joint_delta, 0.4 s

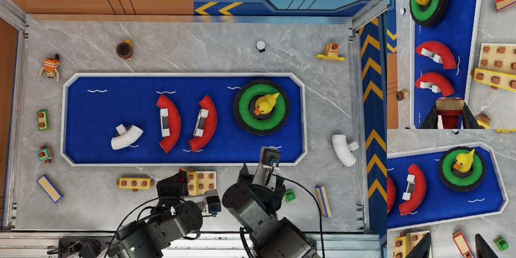R joints 43 74 70 -62 29 46, 263 -169 211, 60 -12 -79, -16 -99 2, 53. L joints -60 84 68 -41 -19 35, 234 11 170, 54 -28 -80, -84 -10 -53, 30. Camera 301 -10 860, 10 -1 -100, 1 -100 1

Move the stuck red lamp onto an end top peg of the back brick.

R500494500500477492501 L405569471515330845470
